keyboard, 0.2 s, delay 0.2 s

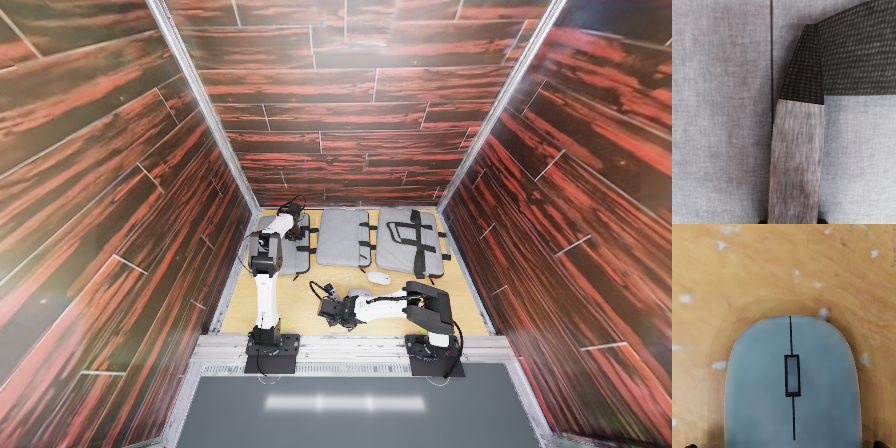R -9 886 248, -21 90 38, 86 -2 51, 79. L -218 863 602, -2 98 20, 100 0 9, 17. Camera 907, -1 78 63, 100 1 0

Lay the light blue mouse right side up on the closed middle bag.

R> a1 f1 x1 L> a6 r1 s28 q1 x17
